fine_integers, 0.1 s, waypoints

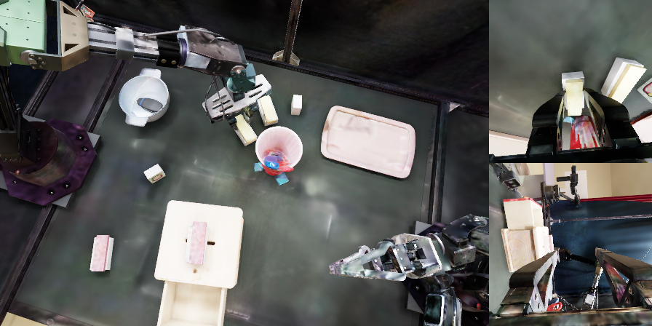R -72 -185 225, -50 87 -1, 0 1 100, 58. L 213 58 34, -2 -4 -100, 71 -70 2, 24. Camera -116 -45 723, 32 9 -94, 27 -96 0
-7247,-18477,22525,5073,-19394,-19173,5820,21306,5776,3413,28658,12056,-498,2425

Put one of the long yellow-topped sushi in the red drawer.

-7299,-18484,22530,5159,-19484,-19053,5770,21330,5681,3741,28681,12098,-548,1276
